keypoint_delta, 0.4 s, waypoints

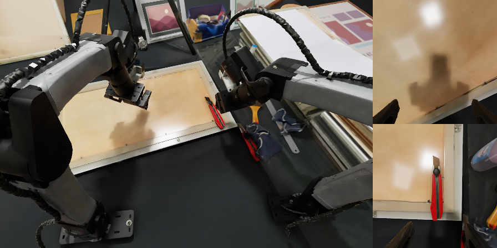R 156 492 360, -14 91 40, 94 0 33, 64. L -164 507 365, 3 99 12, 96 0 -28, 93. Camera 624, 3 87 49, 100 -4 0

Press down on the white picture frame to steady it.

done
